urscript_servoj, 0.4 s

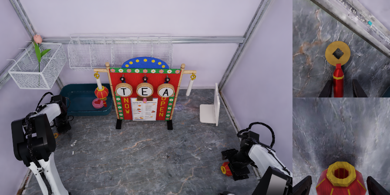R joints -30 77 39 -50 0 51, 171 -408 34, 4 -1 -100, -99 -12 -4, 80. L joints 16 125 90 -46 -18 -108, 410 472 20, 6 33 -94, 82 52 23, 31. Camera -57 18 817, 66 -4 -75, -3 -100 2
servoj([-0.5284, 1.3474, 0.6819, -0.8671, 0.0016, 0.8924]) # right
rq_move(27) # right
servoj([0.2706, 2.1734, 1.5625, -0.8062, -0.3099, -1.8770]) # left
rq_move(166) # left

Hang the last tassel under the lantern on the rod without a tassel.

servoj([-0.5308, 1.3653, 0.6739, -0.8599, -0.0003, 0.8990]) # right
rq_move(122) # right
servoj([0.2769, 2.1690, 1.5429, -0.7940, -0.2933, -1.8738]) # left
rq_move(168) # left
